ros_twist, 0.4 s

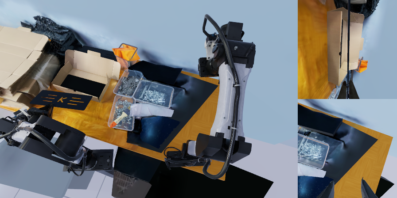R 282 -279 302, 48 -3 -88, 1 -100 4, 36. L 227 402 134, 93 -14 -35, 35 -5 94, 2. Camera -132 -41 827, 49 -2 -87, -3 -100 0

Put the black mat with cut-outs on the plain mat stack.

right_twist: {linear: {x: 0.000, y: 0.000, z: 0.001}, angular: {x: 0.00, y: 0.00, z: 0.00}}
right_gripper: {position: 0.036}
left_twist: {linear: {x: 0.000, y: -0.001, z: -0.001}, angular: {x: 0.00, y: 0.00, z: 0.00}}
left_gripper: {position: 0.000}
